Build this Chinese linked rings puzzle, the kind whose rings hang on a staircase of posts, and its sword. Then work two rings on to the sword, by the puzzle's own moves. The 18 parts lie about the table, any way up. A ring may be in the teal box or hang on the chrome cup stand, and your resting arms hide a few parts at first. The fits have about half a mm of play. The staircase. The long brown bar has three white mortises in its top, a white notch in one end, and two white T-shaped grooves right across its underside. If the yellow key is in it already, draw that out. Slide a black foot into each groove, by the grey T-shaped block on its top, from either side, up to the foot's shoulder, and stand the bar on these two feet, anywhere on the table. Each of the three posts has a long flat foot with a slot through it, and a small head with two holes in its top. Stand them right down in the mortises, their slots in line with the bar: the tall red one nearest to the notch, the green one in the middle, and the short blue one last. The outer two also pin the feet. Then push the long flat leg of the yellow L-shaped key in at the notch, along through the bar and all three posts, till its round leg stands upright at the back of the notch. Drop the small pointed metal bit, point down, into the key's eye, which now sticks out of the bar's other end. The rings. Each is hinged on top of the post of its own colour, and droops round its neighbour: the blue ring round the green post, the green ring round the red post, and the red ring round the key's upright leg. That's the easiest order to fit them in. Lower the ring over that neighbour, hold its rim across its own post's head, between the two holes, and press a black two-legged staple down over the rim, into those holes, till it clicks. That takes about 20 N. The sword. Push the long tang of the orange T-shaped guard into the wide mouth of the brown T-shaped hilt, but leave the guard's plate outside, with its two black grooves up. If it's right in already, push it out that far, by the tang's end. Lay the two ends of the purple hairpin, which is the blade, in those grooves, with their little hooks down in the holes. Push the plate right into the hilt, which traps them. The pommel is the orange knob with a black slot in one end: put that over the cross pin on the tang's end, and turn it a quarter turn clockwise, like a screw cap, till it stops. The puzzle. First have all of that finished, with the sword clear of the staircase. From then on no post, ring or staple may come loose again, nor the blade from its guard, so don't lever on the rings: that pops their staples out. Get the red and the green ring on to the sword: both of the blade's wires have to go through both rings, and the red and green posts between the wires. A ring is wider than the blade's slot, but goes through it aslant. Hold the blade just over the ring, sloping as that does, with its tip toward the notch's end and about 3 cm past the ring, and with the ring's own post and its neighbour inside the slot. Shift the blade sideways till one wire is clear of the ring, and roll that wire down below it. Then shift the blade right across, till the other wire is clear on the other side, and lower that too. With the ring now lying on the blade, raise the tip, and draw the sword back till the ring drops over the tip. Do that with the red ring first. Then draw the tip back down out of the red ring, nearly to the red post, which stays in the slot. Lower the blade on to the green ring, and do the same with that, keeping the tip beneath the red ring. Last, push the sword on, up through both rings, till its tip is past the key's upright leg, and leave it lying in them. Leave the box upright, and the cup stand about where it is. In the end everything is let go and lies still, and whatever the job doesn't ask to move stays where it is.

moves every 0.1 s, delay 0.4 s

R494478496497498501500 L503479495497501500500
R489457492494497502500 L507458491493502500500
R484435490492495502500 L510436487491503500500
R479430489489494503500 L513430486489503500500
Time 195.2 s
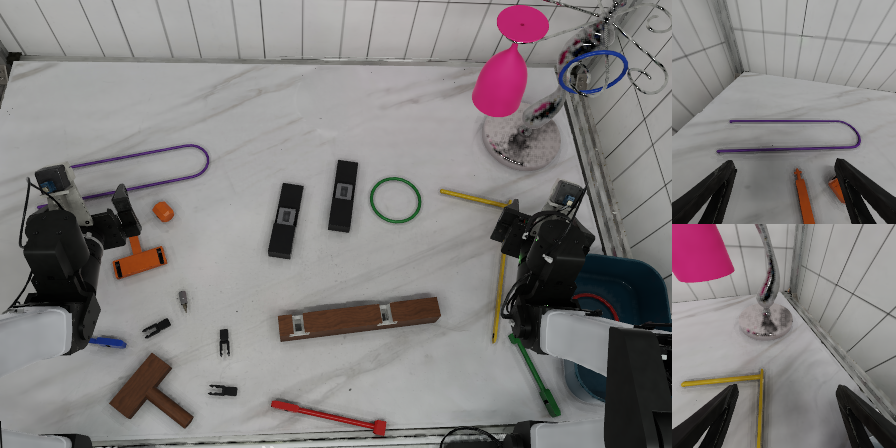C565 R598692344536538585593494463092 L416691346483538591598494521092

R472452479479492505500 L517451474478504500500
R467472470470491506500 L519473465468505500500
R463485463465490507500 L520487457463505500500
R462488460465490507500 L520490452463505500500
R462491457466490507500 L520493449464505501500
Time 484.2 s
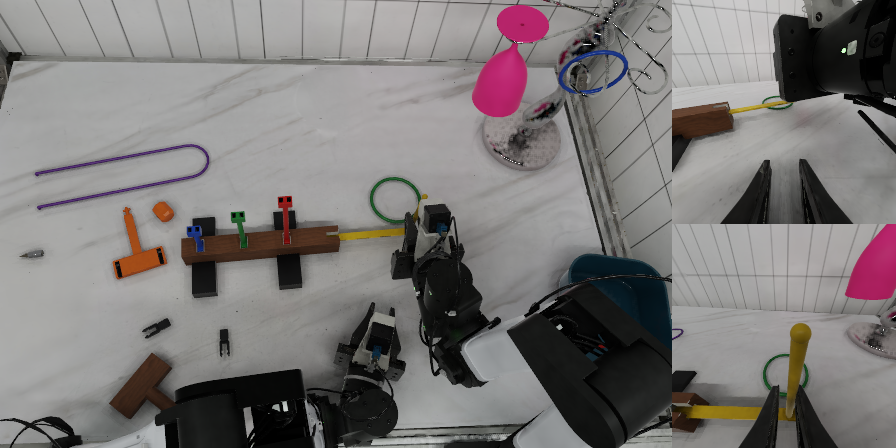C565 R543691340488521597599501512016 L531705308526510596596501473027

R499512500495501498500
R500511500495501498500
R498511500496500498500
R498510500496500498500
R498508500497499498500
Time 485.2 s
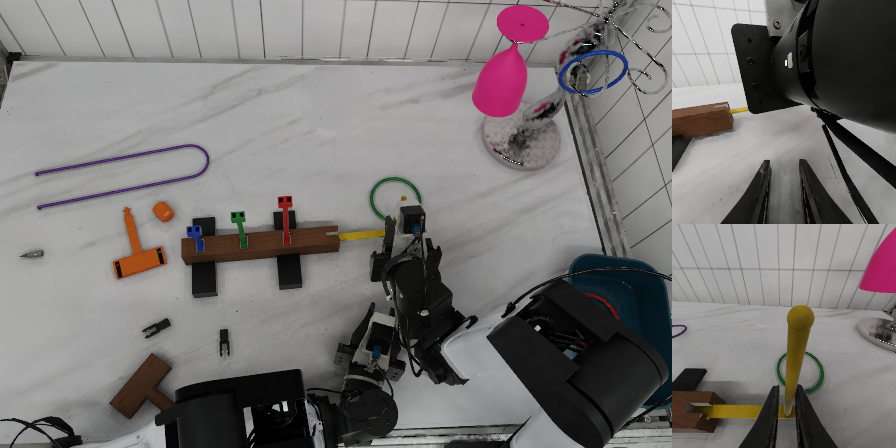C565 R537693339490525596599500510016 L531705308526510596596501473027

hold
L495497498499502500500
L489494497499503500500
L485489495499504500500
L488479495499505497500
L489475496499506496500
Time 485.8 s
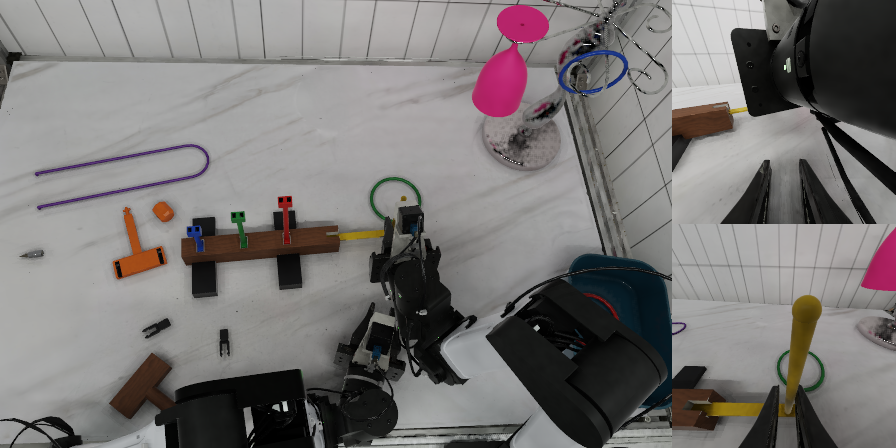C565 R537694339490526596599499511016 L531705308526511596596501473027

L491474496499506495500
L490475496499506495500
L490476497499506495500
L488476498499506495500
L488476498499506494500
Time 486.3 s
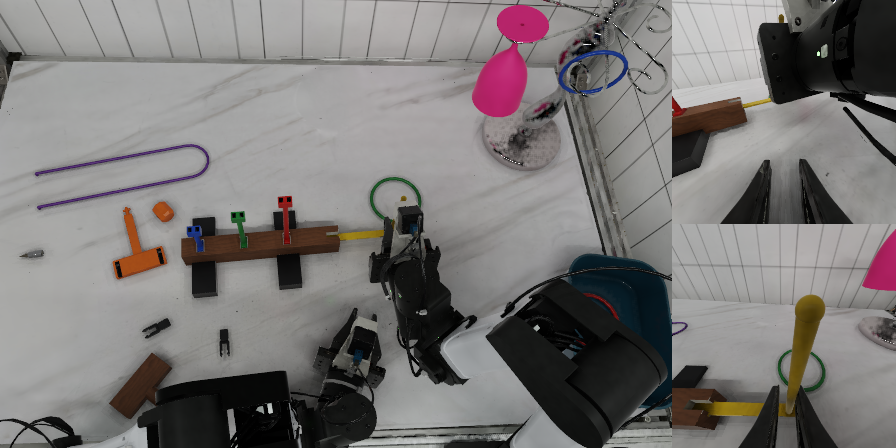C565 R536694339489526596599499511016 L524705306530515594595506469027

L488476497499506494500
L489476497499506494500
L484473497499507494500
L478471496499508495500
L472468496498510495500
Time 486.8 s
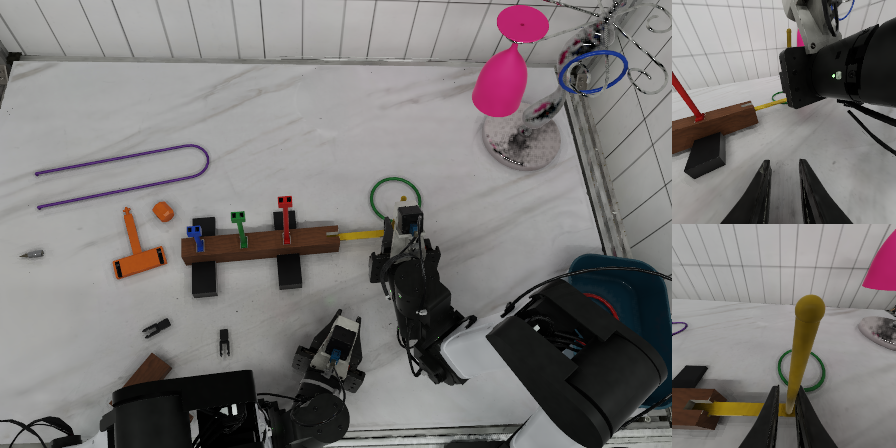C565 R536694339489526596599499511016 L517701304536517592593506463027

L470467496498512495500
L472471496499513496500
L471476497499515498500
L471480497499517499500
L471480498499519500500
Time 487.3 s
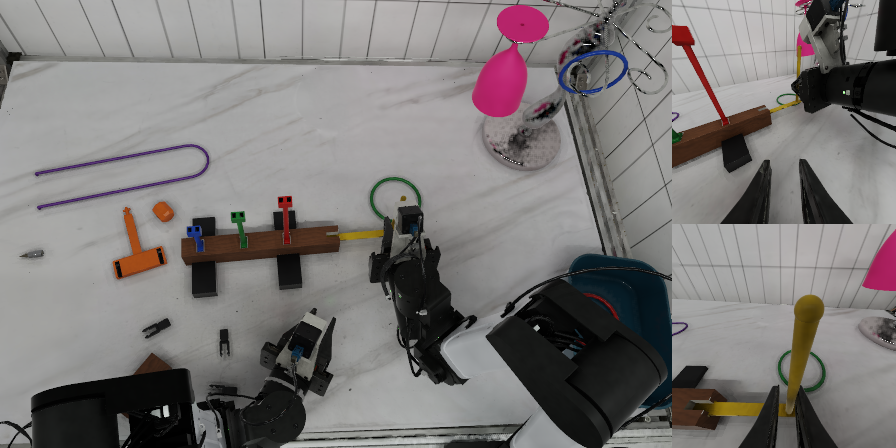C565 R536694339489526596599499511016 L507693302544518588589502455027

L473481501500521500500
L475486502500524501500
L479494501500525503500
L484500502500528504500
L491503502500530503500
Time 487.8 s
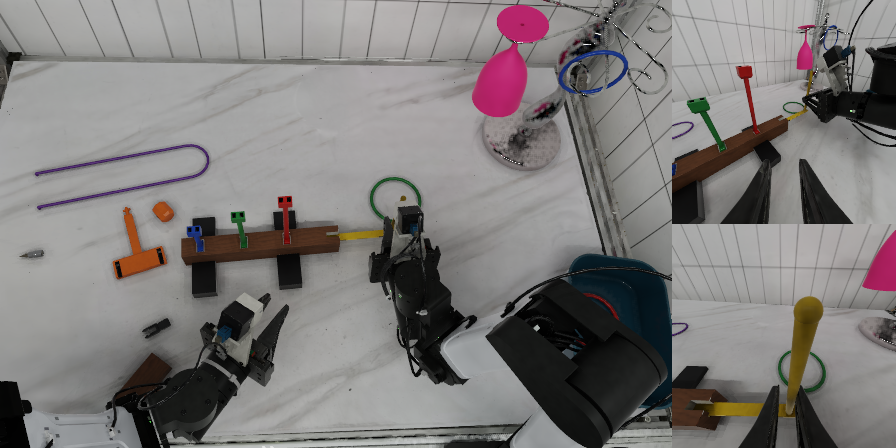C565 R536694339489525596599500511016 L490682304555516582584496445027

L494502501500530502500
L505494494502527500500
L509481495507525497500
L508480498508521496500
L502483504508516497500
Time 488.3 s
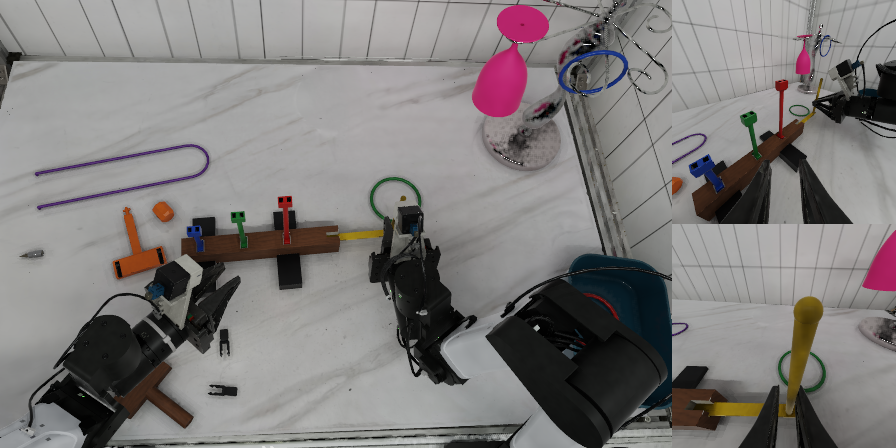C565 R536694339489525596599500511016 L474680313566517573574495433027

L501481505509514497500
L502478504510512497500
L502479504510511497500
L501481504509510497500
L500483505509509498500
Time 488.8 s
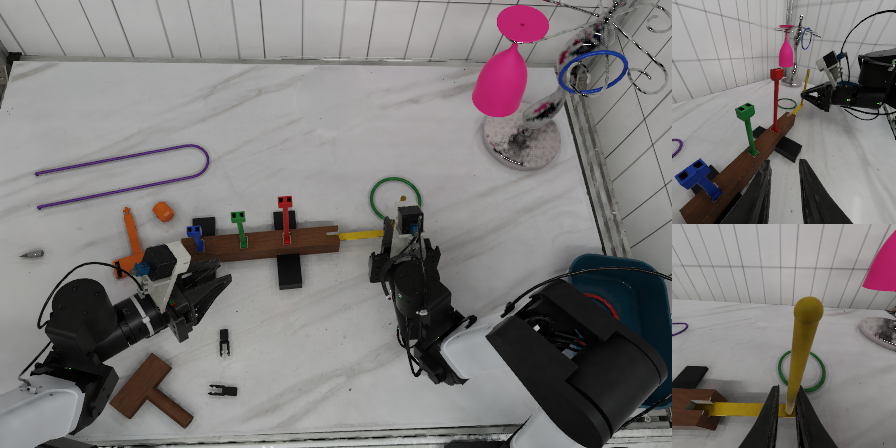C565 R536694339489525596599500511016 L473682315579518558560492420027

L499483505509508498500
L501484502508506498500
L502486500507505499500
L502487500507504499500
L502487501506503499500
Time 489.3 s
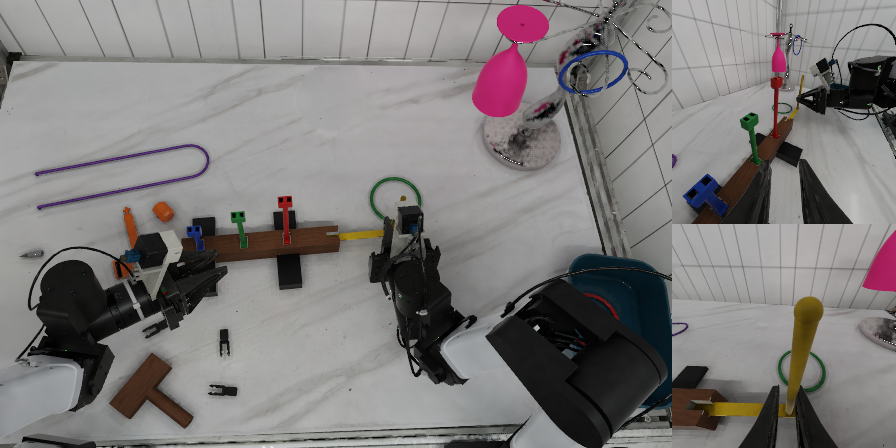C565 R536694339489525596599500511016 L472679318585514551553493415027

L501487501506503499500
L501488502506502499500
L500489502505502500500
L501493500504501500500
L500496500
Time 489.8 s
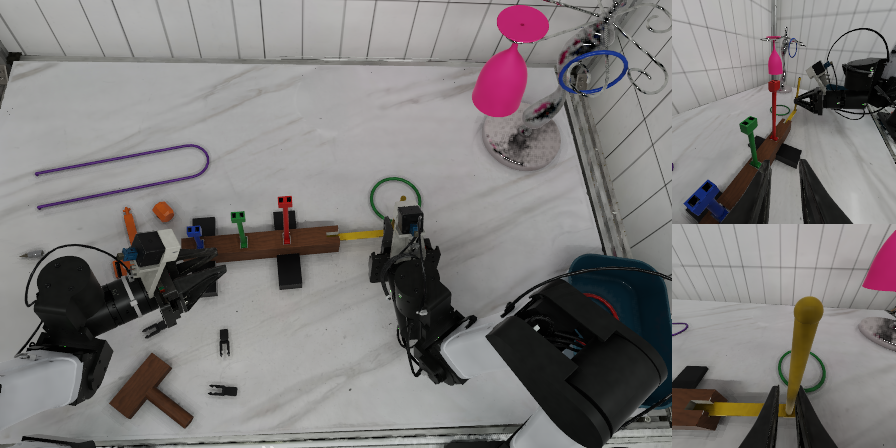C565 R536694339489525596599500511016 L472679318586513549550494414027

hold
hold
R495500499
R490500499
R486500499
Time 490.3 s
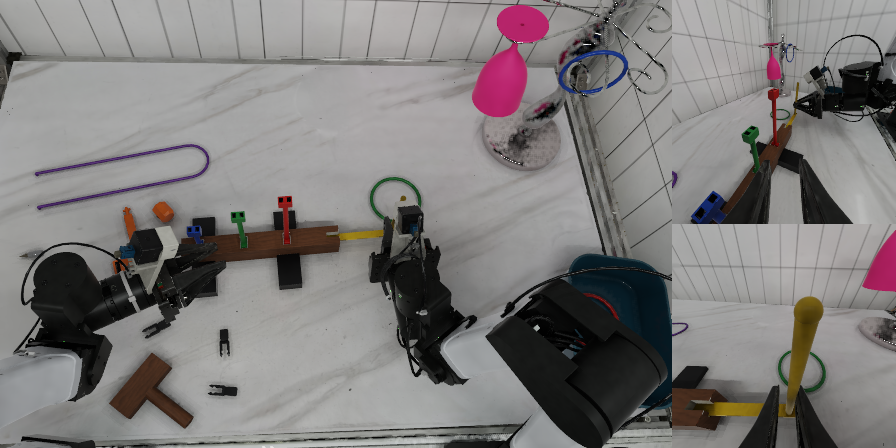C565 R536694339489525596599500511016 L472676318587510548548498413027

R484501498
R486502498
R487504498498502499500
R488505498497503499500
R488506497497503499500
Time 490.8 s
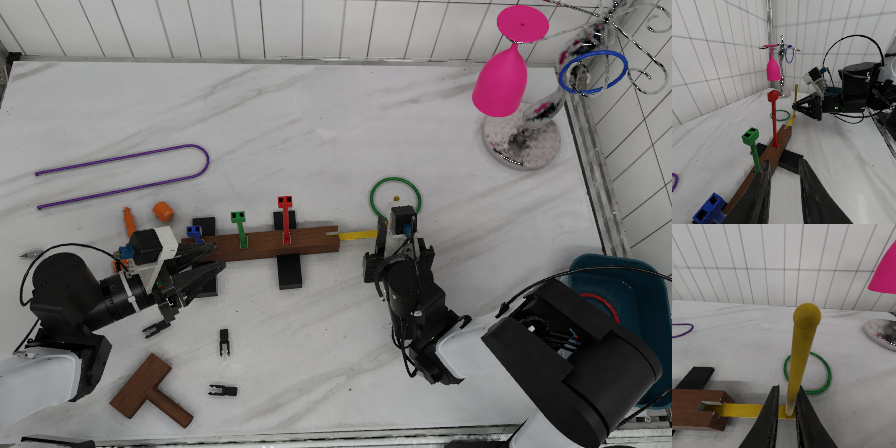C565 R533693339488524596599500513016 L472675318587510548548499412027

R488506497497503499500
R488507497497502499500
R489507497497502499500
R488507497498502499500
R488507497498502499500
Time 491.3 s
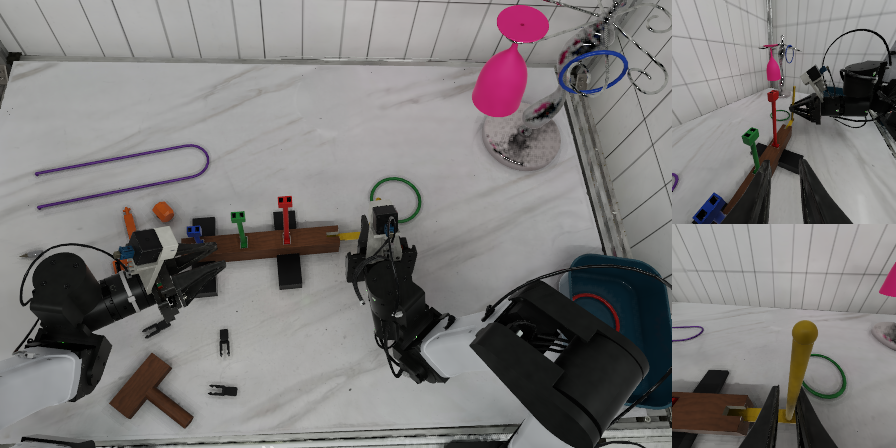C565 R526692339487523596599500513016 L472675318587510548548499412027

R487507497498502499500
R488506497498502499500
R488505497498502499500
R488505497498503499500
R488505497498503499500
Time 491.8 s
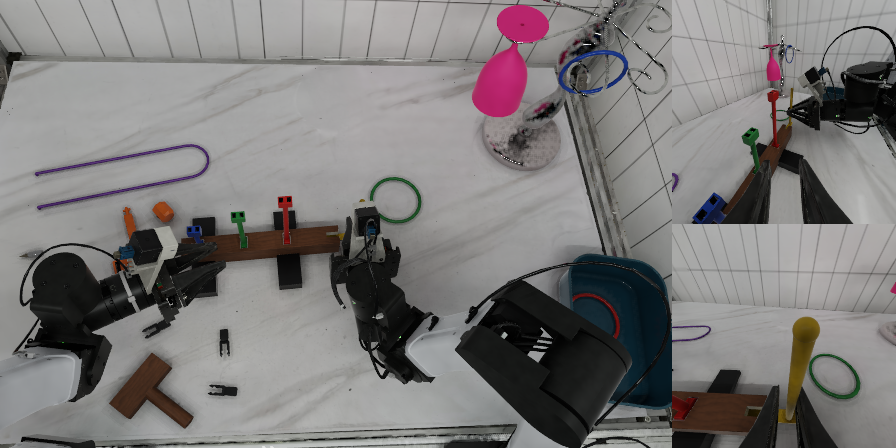C565 R520693338487524596599500513016 L472675318587510548548499412027

R492506498498503499500
R494507498497502499500
R495507497497502498500
R493506497497502498500
R492506497498502499500
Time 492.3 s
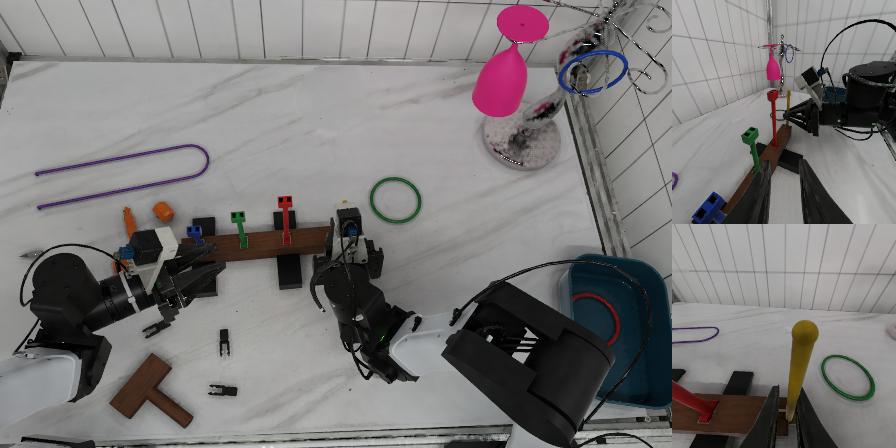C565 R514692337487523596599500513016 L472675318587510548548498412027

R493507497498502499500
R494507497498502498500
R495506497498502498500
R497506497
R497506497
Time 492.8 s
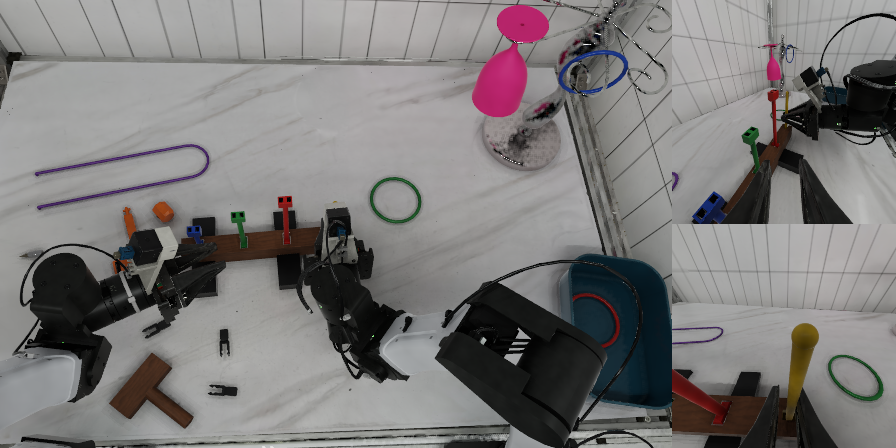C565 R511692337488524596599500513016 L472675318587510548548498413027

R497505497
R496506497
R496506497
R497505497
R497505497
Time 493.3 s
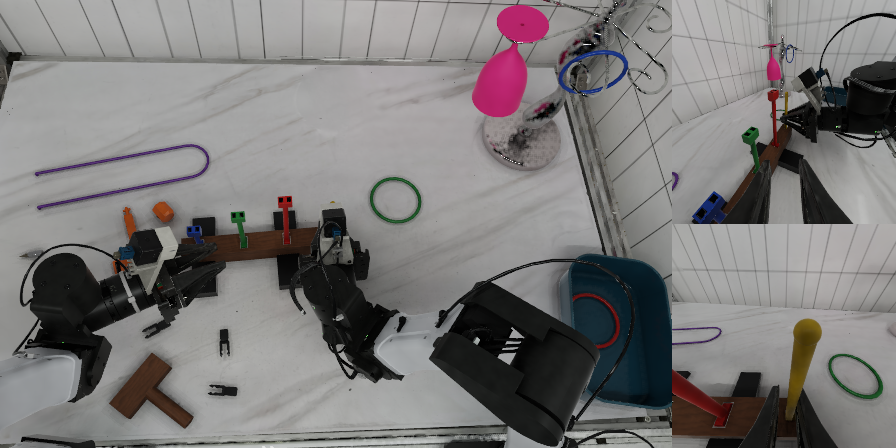C565 R510693337490524597599499511016 L472675318587510548549498413027

R497505498
R497504498
R497503498
R497503498
R498503499
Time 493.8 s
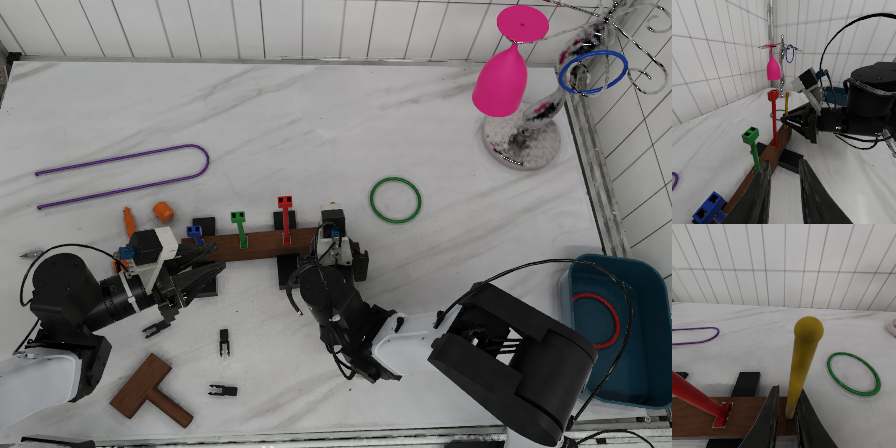C565 R510693337492524597600499509016 L472675318587510548549498413027

R498503499
R498502499
R498502499
R498502499
R498502499
R498502499
R498502499
R498502499
R499502499
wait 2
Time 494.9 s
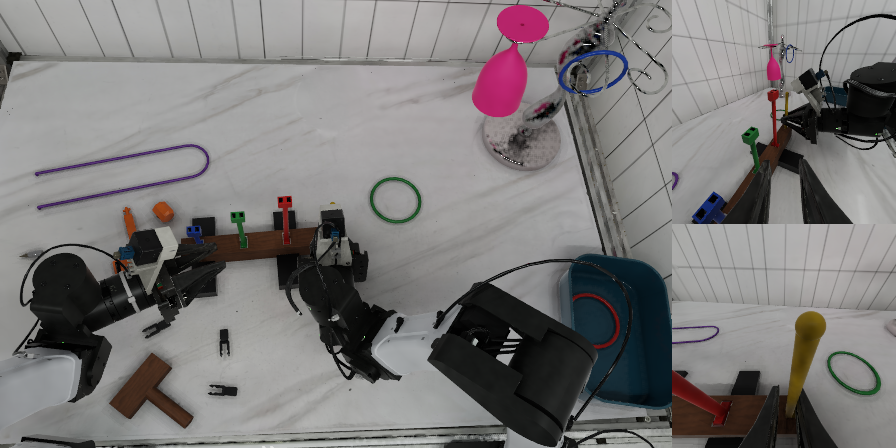C565 R510693337492525597600499509016 L472675318587510548549498413027

hold
R506500500500500500512 L493500498497493499500
R511500500500500500512 L485501496495486498500
R515496490500501500508 L479501494492480497500
R520488483502504501500 L475501497490476497500
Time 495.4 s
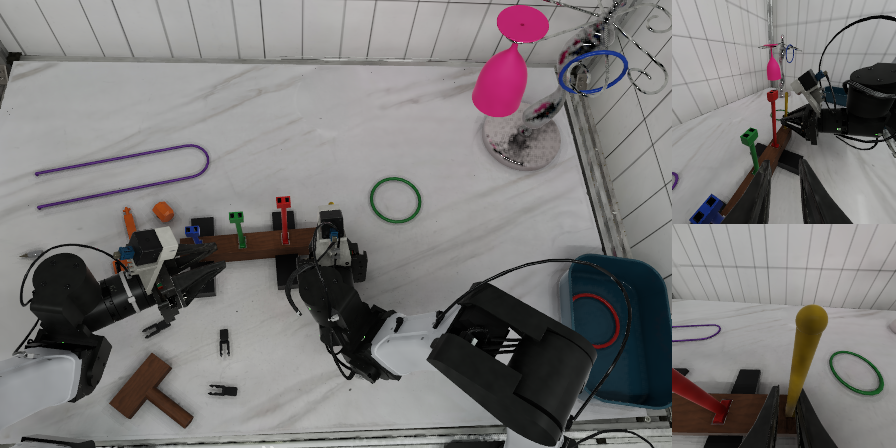C565 R510694337491525596599499510016 L472675318587510548549498413027

R520478477504507502500 L473504500488474497500
R519467477507509505500 L471509501486473496500
R520467490508511506500 L470515501483472496500
R523473501507513505500 L471520500481472496500
R524479509506514505500 L470521500481472496500
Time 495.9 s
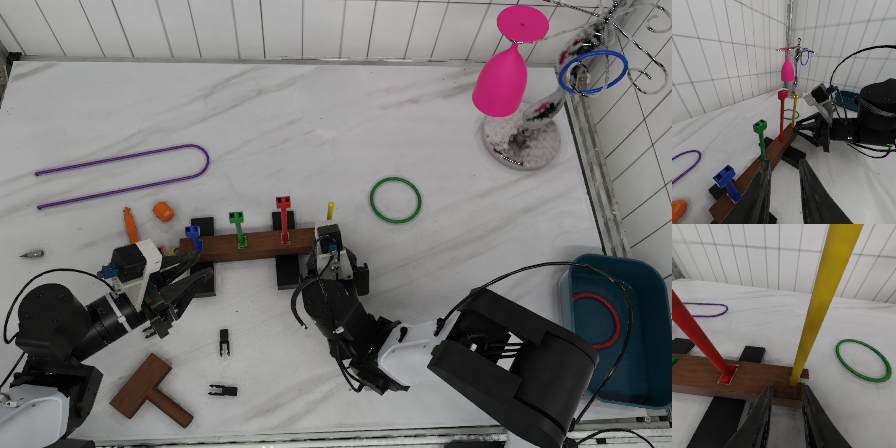C565 R510699330483533593598495520028 L466673314577509563563496423027

R523480510506514504500 L468525500480471497500
R522478511507513505500 L467528501479470497500
R522478511507513505500 L466529501478470497500
R519479509507511505500 L465525502480470497500
R515483508506510504500 L463516502483469497500
